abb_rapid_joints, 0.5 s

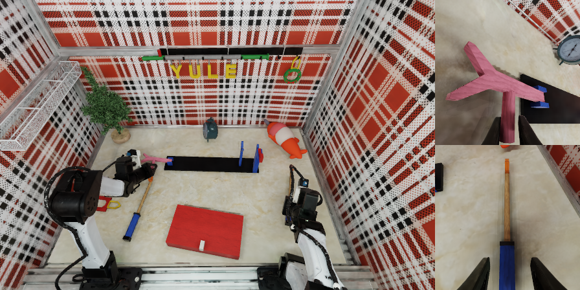R joints -16 52 18 -11 0 0, 257 -376 75, 69 -19 -70, -26 -96 0, 45. L joints 0 112 44 33 21 -29, 457 242 33, 77 -36 -53, 1 -82 58, 20. Camera -124 -61 882, 65 -1 -76, -1 -100 0
T_ROB_R: MoveAbsJ [-15.7,51.9,18.2,-11.1,-0.4,-0.1], vmax, fine, tool0;
T_ROB_R: g_MoveTo 44.8;
T_ROB_L: MoveAbsJ [-0.4,112.0,44.5,32.5,21.1,-28.9], vmax, fine, tool0;
T_ROB_L: g_MoveTo 19.7;

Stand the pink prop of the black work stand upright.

T_ROB_R: g_MoveTo 44.5;
T_ROB_L: MoveAbsJ [-6.2,105.7,43.0,35.4,10.3,-26.2], vmax, fine, tool0;
T_ROB_L: g_MoveTo 18.7;
